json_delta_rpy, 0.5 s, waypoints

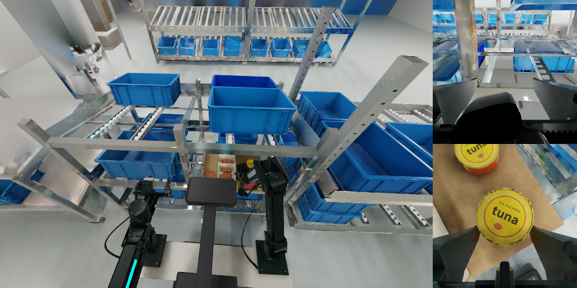R 398 -214 11, 45 -27 -85, -51 -86 0, 68. L 245 255 259, 100 -3 -9, 3 100 -1, 84. Camera -113 -30 951, 65 3 -76, 5 -100 0

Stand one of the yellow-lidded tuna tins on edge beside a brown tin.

{"right": {"position": {"x": 25.2, "y": 20.0, "z": 38.9}, "rotation": {"roll": 24.3, "pitch": -5.9, "yaw": -21.8}, "grip": 0.54}}
